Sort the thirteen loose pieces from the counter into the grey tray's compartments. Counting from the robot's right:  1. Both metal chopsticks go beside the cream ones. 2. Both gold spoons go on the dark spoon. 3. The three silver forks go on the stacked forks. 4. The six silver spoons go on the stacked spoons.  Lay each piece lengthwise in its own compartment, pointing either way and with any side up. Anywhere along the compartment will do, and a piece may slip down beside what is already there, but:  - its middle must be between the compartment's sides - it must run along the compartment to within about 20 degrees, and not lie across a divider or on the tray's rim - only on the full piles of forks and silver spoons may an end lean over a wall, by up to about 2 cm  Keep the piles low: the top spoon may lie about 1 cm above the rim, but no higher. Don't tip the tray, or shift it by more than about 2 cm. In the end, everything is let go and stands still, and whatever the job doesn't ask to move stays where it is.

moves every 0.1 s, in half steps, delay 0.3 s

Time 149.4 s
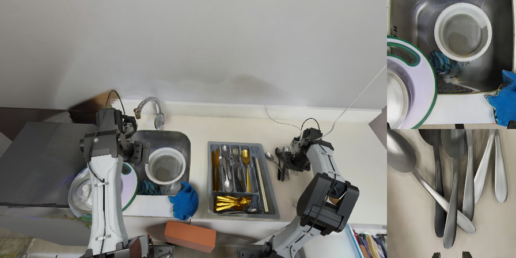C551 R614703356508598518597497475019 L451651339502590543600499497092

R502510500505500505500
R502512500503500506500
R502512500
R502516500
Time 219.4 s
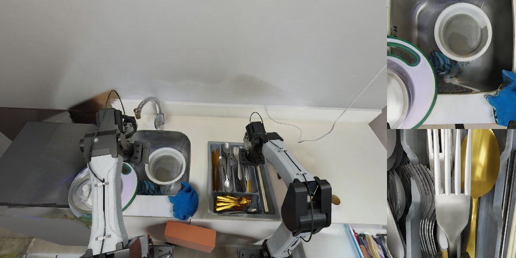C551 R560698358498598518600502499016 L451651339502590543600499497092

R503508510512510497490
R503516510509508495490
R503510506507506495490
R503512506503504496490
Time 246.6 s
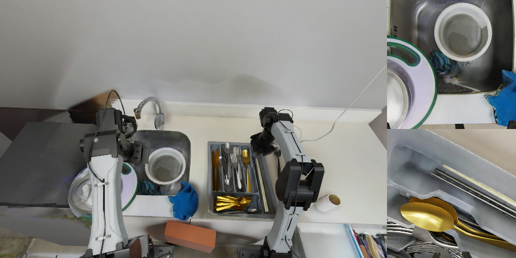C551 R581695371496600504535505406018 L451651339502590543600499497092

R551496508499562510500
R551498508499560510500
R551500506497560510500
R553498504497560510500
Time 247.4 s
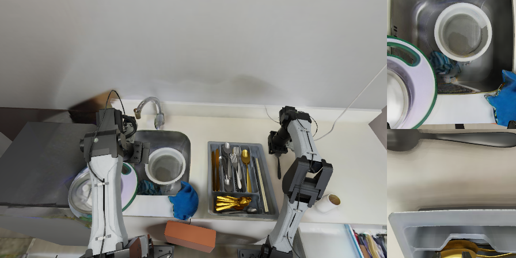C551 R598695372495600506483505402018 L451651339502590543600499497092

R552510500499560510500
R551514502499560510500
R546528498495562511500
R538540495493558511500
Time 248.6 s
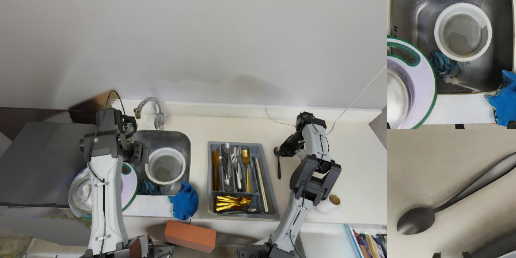C551 R616704373495599509426503433018 L451651339502590543600499497092

R505534491495508507500
R503534490495508507500
R503532490495508507500
R503528488493508507500
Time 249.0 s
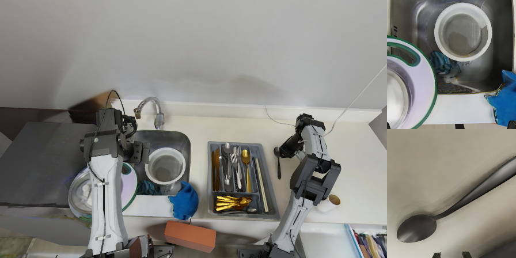C551 R617706373495599510425503434018 L451651339502590543600499497092

R503524488495508507500
R503520490495506507500
R503518488495506507500
R503516490495506507500
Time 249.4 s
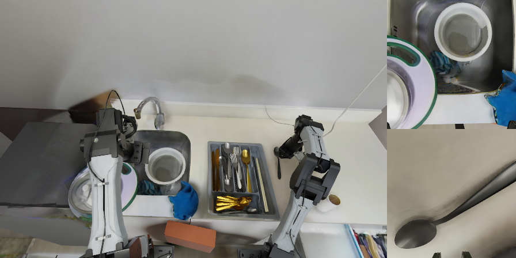C551 R617708373495599509425502434018 L451651339502590543600499497092

R503516490495506507500
R503514490497506506500
R505512489497506506500
R503512490497508506500
R503512490497506506500
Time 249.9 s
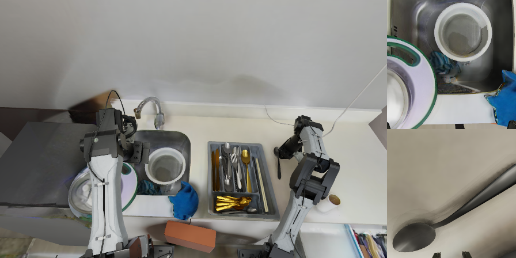C551 R617709373495599509425502434018 L451651339502590543600499497092

R503510490497506506500
R503512490497506506500
R503512490497506506500
R503512490497506506500
R501512490497506506500
R501510490497506506500
R501512490497506506500
R501512490497506506500
R501510490497506506500
R501510490497506506500
R501510490497506506500
R501512490497506506500
R501510490497506506500
R501512490497506506500
R501510490497506504500
R501512490497506504500
R499512490497504504500
R499510492497504504500
R501510492497504504500
R501508492497504504500
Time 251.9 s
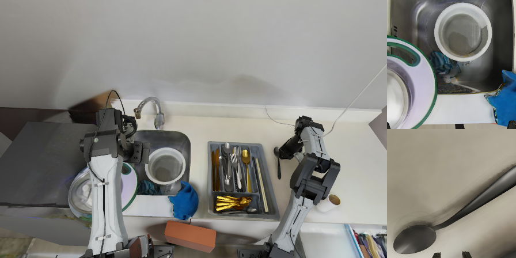C551 R618709372494599508424501435018 L451651339502590543600499497092

R501516490497504504522
R503524490497504504522
R503538490497504504511
R503542490497504504500
R501542490497504504500
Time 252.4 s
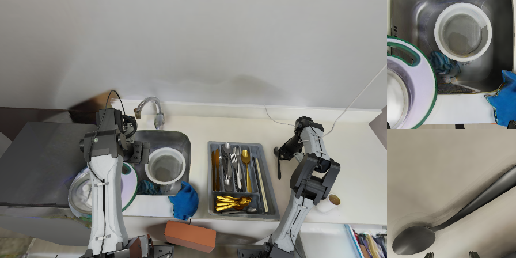C551 R618710372494599508424501435039 L451651339502590543600499497092

R499540490497504504500
R499536490497504504500
R499534488495504505500
R501532490495504505500
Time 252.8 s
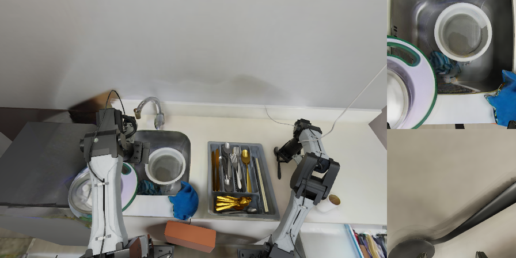C551 R618715372494599509424502435040 L451651339502590543600499497092

R501530490495504505500
R499528490497504504500
R499526490497504504500
R499520490497504504500
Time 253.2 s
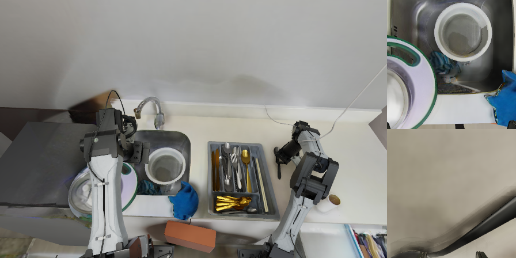C551 R618717372494599509424501435040 L451651339502590543600499497092

R501514492497504504500
R501514490497504504500
R501514492497504504500
R499514492497504504500
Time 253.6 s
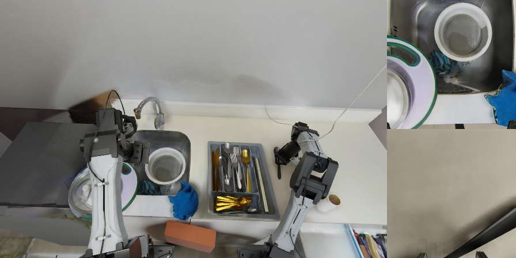C551 R618719372494599508424501435040 L451651339502590543600499497092

R499514492497504504500
R501514490497504504500
R501514492497504504500
R501514492497504504500
R501512492497504504500
R501512492497504504500
R501512492497504504500
R501512492497504504500
R501510492497504504500
R501510492497504504500
R499508494
R500506496
R500506496
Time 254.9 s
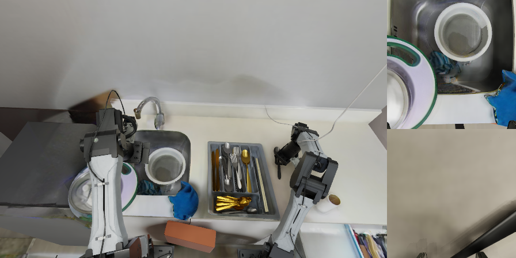C551 R618720372494599508424500435040 L451651339502590543600499497092

R500506496
R500506496
R500506496
R500504496
R500502498
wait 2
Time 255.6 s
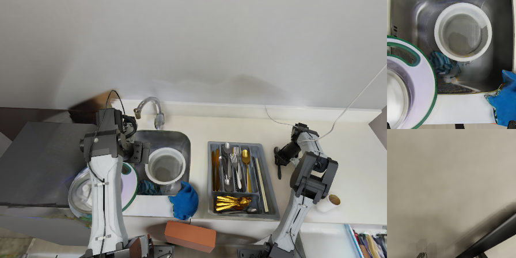C551 R618721372493599508423499436040 L451651339502590543600499497092

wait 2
R500500498500500500460
R500500498500500500460
R500500498500500500485
R500500498500498500491
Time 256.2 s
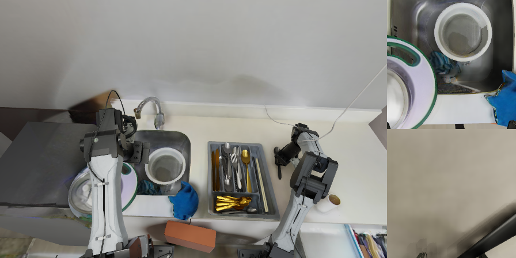C551 R618721372492599508422499437016 L451651339502590543600499497092

R500500498500498500491
R500500498500498498491
hold
hold
